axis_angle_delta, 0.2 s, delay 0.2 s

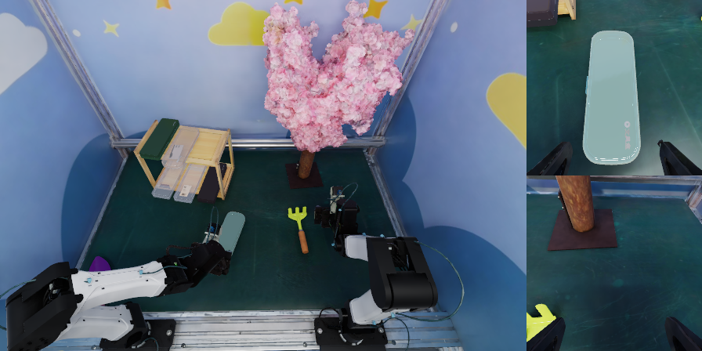R 380 -307 75, 84 -5 -54, -2 -100 5, 92. L 222 93 71, 67 -22 -71, -29 -96 2, 80. Camera -127 -46 885, 63 -1 -77, -1 -100 1

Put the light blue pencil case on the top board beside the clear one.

right position: 0.0 0.0 0.0
left position: -1.8 1.5 -1.6; rotation: 0.79 0.55 0.28 3.9; gripper: 8.0
